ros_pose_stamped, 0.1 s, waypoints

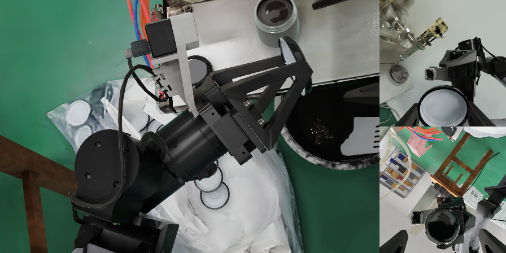R 223 -90 553, 25 88 -40, -80 -5 -60, 90. L 221 -35 554, 32 -95 8, -59 -13 80, 59. Camera 18 -5 1013, 36 15 -92, -24 -94 -25
right_pose: {position: {x: 0.2229, y: -0.0904, z: 0.5535}, orientation: {x: -0.706, y: 0.448, z: 0.159, w: 0.524}}
right_gripper: {position: 0.0902}
left_pose: {position: {x: 0.2206, y: -0.0350, z: 0.5544}, orientation: {x: 0.670, y: -0.109, z: 0.341, w: 0.651}}
left_gripper: {position: 0.0585}

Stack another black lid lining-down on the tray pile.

right_pose: {position: {x: 0.2230, y: -0.0904, z: 0.5538}, orientation: {x: -0.706, y: 0.449, z: 0.162, w: 0.524}}
right_gripper: {position: 0.0905}
left_pose: {position: {x: 0.2193, y: -0.0339, z: 0.5553}, orientation: {x: 0.669, y: -0.112, z: 0.342, w: 0.650}}
left_gripper: {position: 0.0516}
